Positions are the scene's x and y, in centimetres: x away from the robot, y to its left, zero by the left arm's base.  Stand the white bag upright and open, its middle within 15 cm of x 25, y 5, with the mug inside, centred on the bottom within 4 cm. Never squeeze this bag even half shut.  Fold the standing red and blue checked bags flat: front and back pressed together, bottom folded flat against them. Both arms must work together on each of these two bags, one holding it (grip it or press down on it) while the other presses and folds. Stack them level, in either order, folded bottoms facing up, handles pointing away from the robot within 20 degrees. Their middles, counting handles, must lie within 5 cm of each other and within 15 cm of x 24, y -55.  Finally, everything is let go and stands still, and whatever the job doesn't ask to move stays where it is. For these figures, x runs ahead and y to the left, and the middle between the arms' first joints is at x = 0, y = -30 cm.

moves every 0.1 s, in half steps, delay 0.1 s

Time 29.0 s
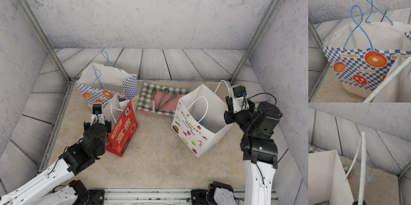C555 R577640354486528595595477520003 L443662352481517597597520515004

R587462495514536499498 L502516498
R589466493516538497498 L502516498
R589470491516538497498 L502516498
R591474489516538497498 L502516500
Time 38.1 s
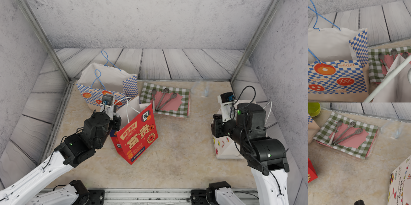C555 R560646336481562576597502523000 L465654353522533592597506474004

R506538498485502493500 L599500522473540462497
R506534498487502493500 L597504522471538463497
R508532497487502493500 L593506522469536463497
R506528497489502493500 L591504521469534463497
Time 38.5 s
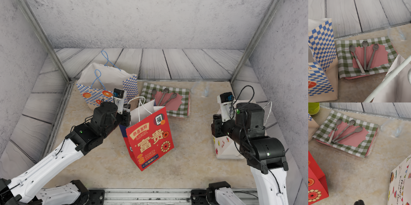C555 R560647336482563575597502522000 L478661358541545579591487460004

R506528497488502495500 L591502519469534461497
R506528497488502495500 L590500523469534461497
R504528496488502495500 L590500525471532462497
R504528496488502495500 L586506527473528464497
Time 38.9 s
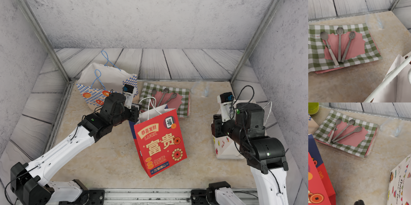C555 R560647336482563575597501522000 L490669362557553562582467453004

R506528497488502495500 L580512527473526466497
R504528496488502495500 L564504521480520470497
R504528496488500495500 L556508523480516472497
R504528496488500495500 L554512523480516474497
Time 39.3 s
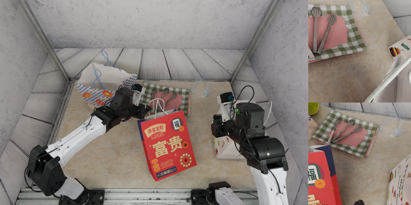C555 R560647336482563575598501522000 L499679365567558546574452453004

R504528496488500495500 L554516527480514476497
R504528496488500495500 L554528528478514478497
R506528497489502493500 L554532527478514478497
R504524498490502495500 L552528526478514478497
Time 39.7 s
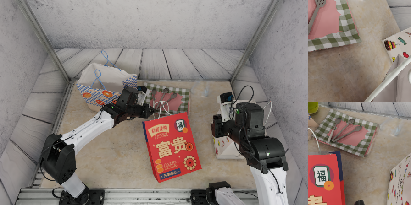C555 R560647336482564575598501522000 L504688367572560535569442458004

R497548494481502490500 L552530528478514478497
R489572491469502487500 L554532530476514478497
R485588489461502485500 L552530530478514478497
R481596488459504485500 L548534528478512478497
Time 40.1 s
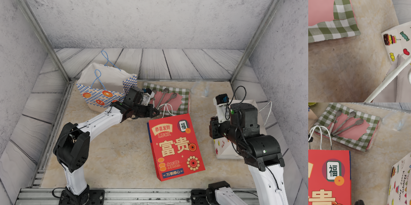C555 R558654336483571568597500524000 L511701371577561520564431465004

R477598484459504483500 L546536526480512480497
R474594480461504483500 L544536526480510480497
R474590480461504485500 L538534523483508483497
R473588482463504485500 L529536518485506485497
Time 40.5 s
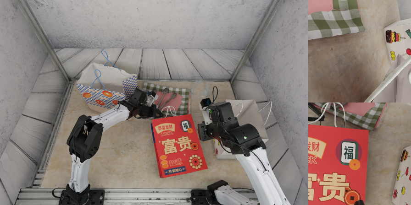C555 R552666335486583554596499527000 L515710374580560510560425472004

R471592482463504485500 L525536516487506485497
R481572482471504488500 L521518516491504485497
R479568486475502490500 L519516516493504487497
R475568490477500492500 L517514515495502488497
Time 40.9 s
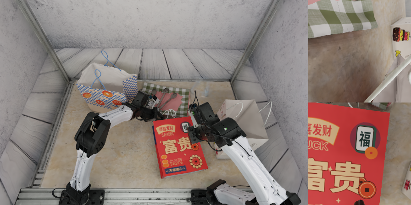C555 R546678333490591540596498528000 L517720374581559504558422478004

R463582491473498492500 L517520515495502488497
R466570493478498494500 L515518513497502490497
R466570493480498496500 L511514511497502490497
R469572491480498496500 L511510511499502492497
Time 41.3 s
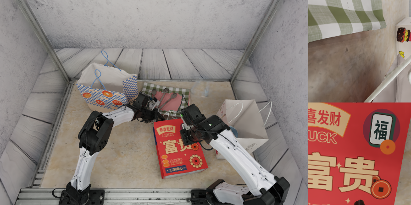C555 R541688333493595529596498529000 L518725375582558502557420481004

R465584491476496496500 L509510509499502492497
R473572492480498496500 L509510509499502492497
R477572492482498497500 L507512507498502494497
R479576492484498497500 L506514504497502494497
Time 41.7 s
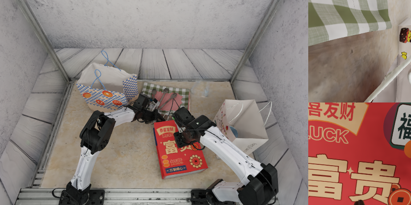C555 R536699332494598520595500531000 L518728375582557501557420482004

R481580492484498495500 L504514502497502494497
R487590493486498495500 L504510502498502494497
R490590495490498495500 L504506502498502494497
R496568496494498498500 L502504500498502494497
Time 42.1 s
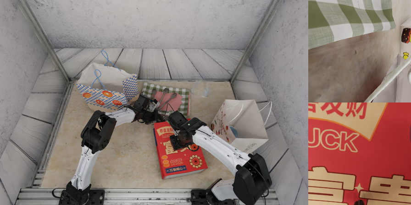C555 R533711332495599514595500532000 L519729375582557501556419482004

R498568498 L502506500498502494497
R502572502496498498500 L502506500496502496497
R506580498494500496500 L502504500
R508582497494500496500 L504504498
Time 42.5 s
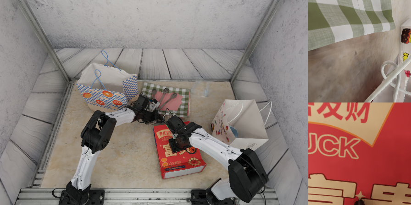C555 R532721332495599513595501532000 L518729375582557501556419482004

R506568495496498496500 L504504498
R508556495496498496500 L504502500
R511550493494498496500 L504502500
R513548491493498493500 L504502500
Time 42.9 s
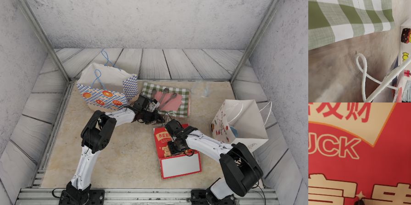C555 R532730333495599513595501532000 L518729375582557501556419483004

R515548485493498493500 L504502500
R518550481491498491500 L504504500
R520542480491498491500 L502504500
R520540480489498491500
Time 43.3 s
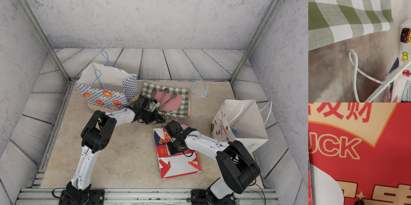C555 R532733334494599514595501532000 L519729375583556501556419482004

R520540480489498491500 L502504500
R520540478489498491500 L502502500
R518510481491498491500
R517480483491498493500 L502502500
R515450485493498493500 L502502500
R513444487494498496500 L502502500
R519426486497498494500 L502502500498502498525
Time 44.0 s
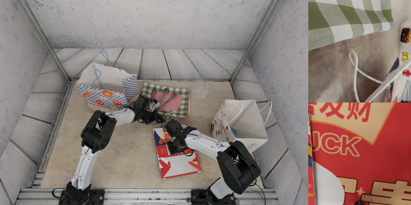C555 R531728335494599515595501531000 L519729375583556501555419482004

R530424476495498492500 L502502500498502498525
R538416473493498487500 L502504500498502498518
R536440473491498489500
R548426480501500488500 L484474497504488496500
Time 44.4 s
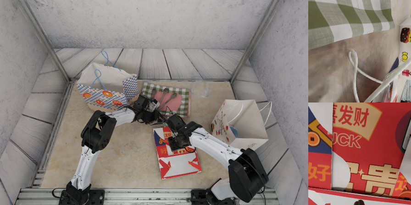C555 R531717335492598517595502532000 L519729375583556500555419482028

R562410483511502489500 L466446495510474497500
R569378488523502492500 L462410473520472496517
R571362492530504496500 L478360474539476493517
R571366488532502497500 L490330469553486488511
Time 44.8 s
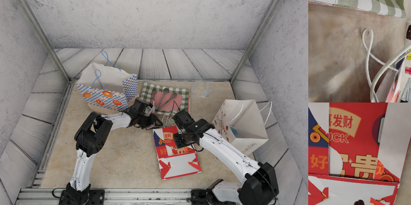C555 R538698335490595529596501529000 L511725368581558509559420488044

R573376486528502496500 L495330457557494489500
R571384486528502496500 L473354458551498492500
R567388487528502498500 L450376468547498496500
R557400489526500500500 L421392487540500497500
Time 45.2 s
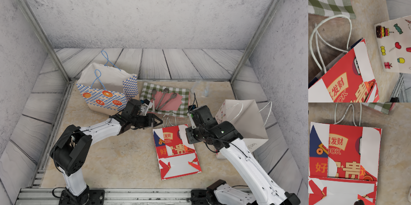C555 R547676336487586549597500526000 L509701359584550522554422470046

R551410490524500502500 L400402500534502497500
R547418494524498504500 L387406513532502497500
R545422496524498504500 L385408511532506497500
R544422498526498504500 L393406505532510497500
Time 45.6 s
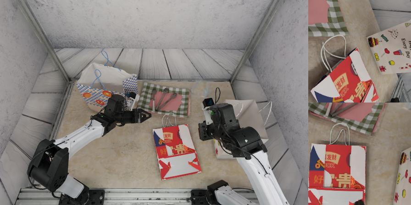C555 R555661336486576563598500521000 L491686363584544533554426461046

R542420499526498504500 L397400504535512495500
R526446498518496501500 L414402501533512495500
R508472497510494499500 L428404500533512495500
R494494496502492498500 L438410495532512497500
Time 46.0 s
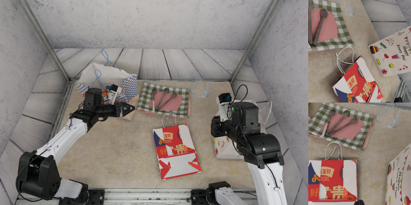C555 R562651337486568572598501518000 L475677366584539538553429454046

R494500500500494498500 L457430490526512498500
R496500500 L452432494524510498500
L448428498526510496500
L433422505528508496500
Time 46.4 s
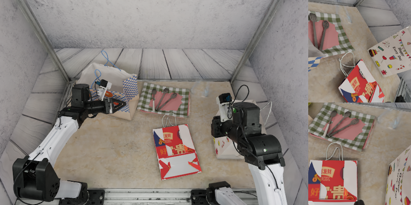C555 R561651336486568572598501519000 L465669367585535539552432448046

L450432500526508496500
L453438504524510496500
L451446510522510496500
L440442519524508496500
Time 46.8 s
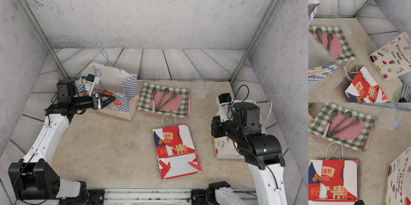C555 R561651336485568572598500520000 L454660370586529543551436442046

L451452516520506496500
L454458518522506496500
L452458524527506494500
L441454535531504494500
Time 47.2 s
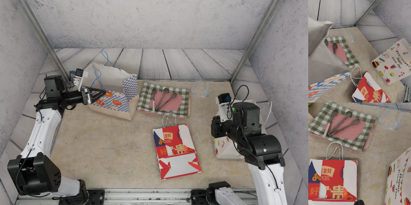C555 R561651336485568572598500521000 L444656375586523546550439439046

L456458528526504496500
L459460533530504496500
L457462539535504495500
L450464548535504493500
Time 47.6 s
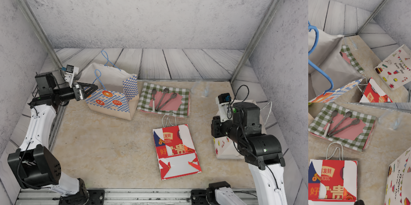C555 R561651336485568572598500521000 L436654380586517549549442434046

L457468541529502494500
L467470533526504496500
L476468526524504496500
L476472524522504498500
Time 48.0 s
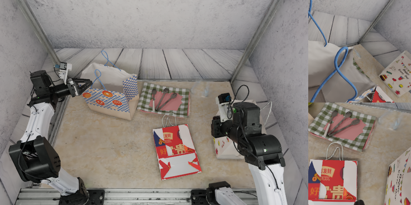C555 R561651336485568572598500521000 L429653386585510551548446431046

L474478522520502498500
L478484518516502497500
L483484515514502499500
L485488513512502499500
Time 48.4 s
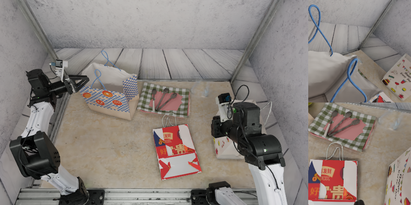C555 R561651336485568572598500521000 L426652390585505552547449428046

L485492513510502499500
L485494513510502499500
L487492511510500499500
L491492507508500501500
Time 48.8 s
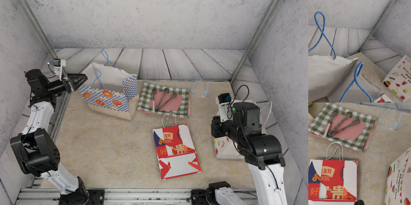C555 R561651336485568572598500521000 L423651392586502552546450426046

L496492504508500501500
L496496502
L496498502
L496502502
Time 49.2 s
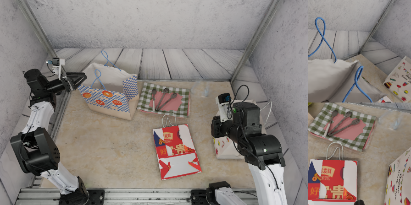C555 R561651336485568572598500521000 L423650393586501552546452425046

L496504502
L496506502
L498506502
L498504502
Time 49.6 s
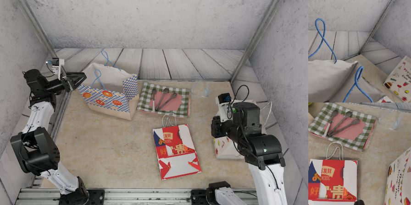C555 R561651336485568572598500521000 L423650393586500552546453425046

hold
hold
L527498514500510500500
L554498527498520500500
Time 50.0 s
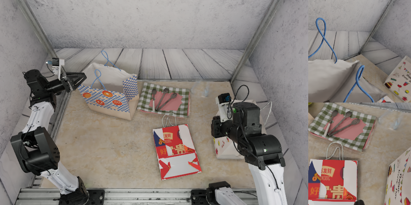C555 R561651336485568572598500521000 L423651393586500552546452425046

L561494533498522500500
L570486530500522500500
L562484527502518500500
L546484524502512500500
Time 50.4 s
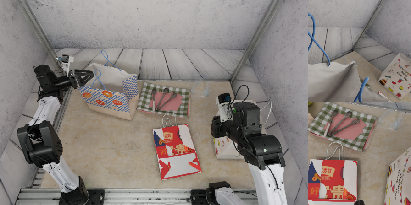C555 R561651336485568572598500521000 L431652398590501543537451421046

L538488523500506500500
L527488516
L523484516
L515484513502498502460
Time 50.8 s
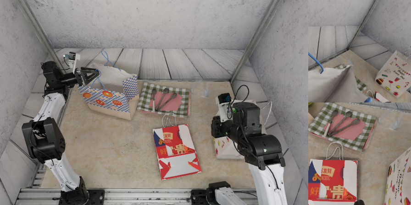C555 R561651336485568572598500521000 L437652401593501538533451420046

L511486511502496502460
L507488509502496502474
L505492508
L505492506
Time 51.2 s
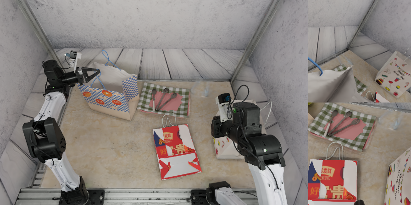C555 R561651336485568572598500521000 L437652401593501538533451419004

L505492506
L505492506
L503454490
L498418472502496500498
L513398465500492500498
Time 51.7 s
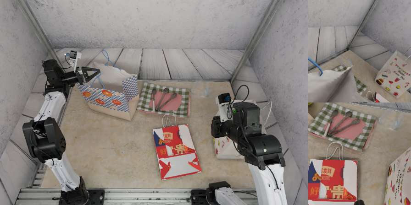C555 R561651336485568572598500521000 L437651401592501538534450420003

L530382456502490500498
L554386452500490498498
L572400454496492498498
L574422460492494495498
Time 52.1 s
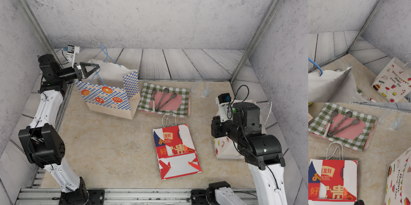C555 R561651336485568572598500521000 L444638396591502541536448423003

L571436468490492495498
L567438469492488495498
L571432466492488497498
L553434468498490498498
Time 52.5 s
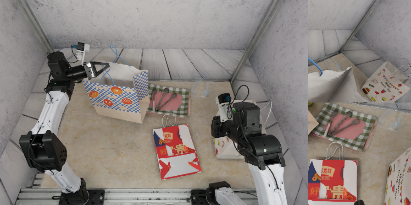C555 R561651336485568572598500521000 L456634393591504542536441428003

L553432466498490498498
L555432466498488496498
L567430463496488496498
L553432464500492496498
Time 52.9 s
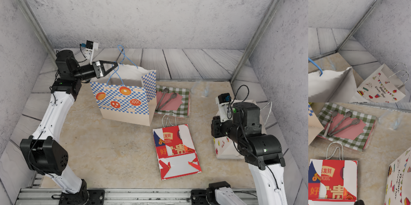C555 R561651336485568572598500521000 L467631390590506544537436433003

L551430464500490496498
L553432464496488496498
L561432463494486496498
L573448466488488497498
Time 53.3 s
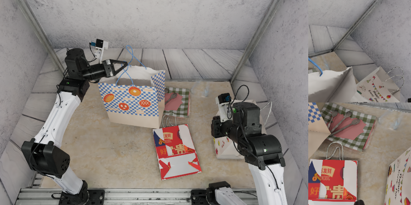C555 R561651336485568572598500521000 L478627387589509545538432437003

L572466474482486499498
L559482487480482500498
L558506497474480504498
L560530505467478507498
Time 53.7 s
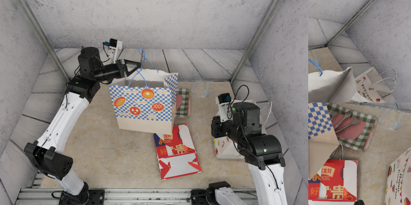C555 R561651336485568572598500521000 L491624382588513546540427445003

L553536508467480507498
L554538502465480507498
L554534498465478507498
L548522496471480506498
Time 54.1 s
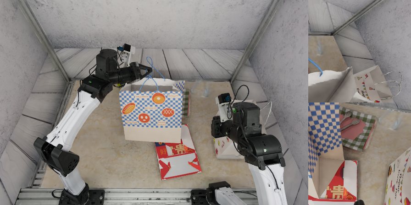C555 R561651336485568572598500521000 L500631382584526548547421460003

L553522494471480506498
L555526494467480505498
L546522498471482506498
L547532492468484503498
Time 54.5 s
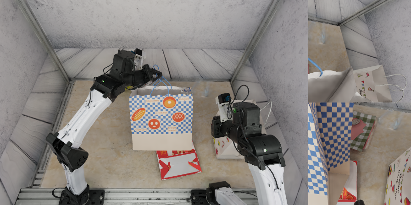C555 R561651336485568572598500521000 L513637380579538548553418477003

L545542488464482503498
L534558481460482503498
L524572476458486503498
L508562481466488501498
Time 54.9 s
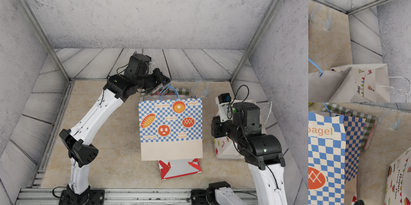C555 R561651336485568572598500521000 L519644378576547544556417493003

L502562480466488501498
L502548478468490497498
L502532476474490496498
L504522476478492494498
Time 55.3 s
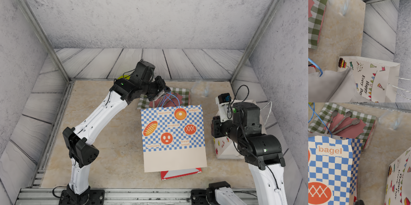C555 R561651336485568572598500521000 L520659376572559538558420514003

L504510478484494495498
L502498480489496493498
L501490482491496491498
L503488482493498491498
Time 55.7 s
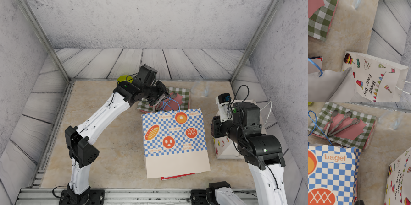C555 R561651336485568572598500521000 L520666374569563534559423524003

L505484482495498492498
L505480482497500492498
L505482482497500492498
L505482482497500492498
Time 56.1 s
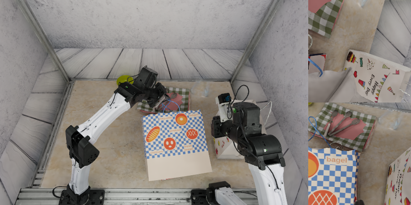C555 R561651336485568572598500521000 L520668373569565532559424528003

L505476484499500492498
L505470486501502490498
L507466487503502490498
L505466488505502490498
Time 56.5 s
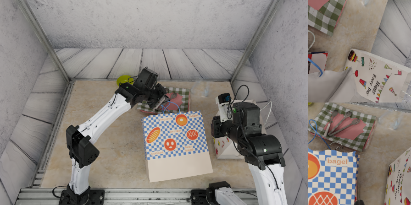C555 R561651336485568572598500521000 L520670373569566531558425530003

L505468488505502492498
L505468488505502492498
L505466488505502492498
L503466488505502492498
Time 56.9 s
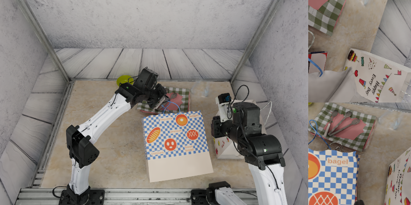C555 R561651336485568572598500521000 L520670373569565531558424530003

L503466488505502492498
L505466488505502492498
L505466488505502492498
L503466488505502492498
L503466488505502492498
L503466488505502492498
L503466488505502492498
L503466488505502492498
L503466488505502492498
L503470490505502492498
L502480494
L502494498
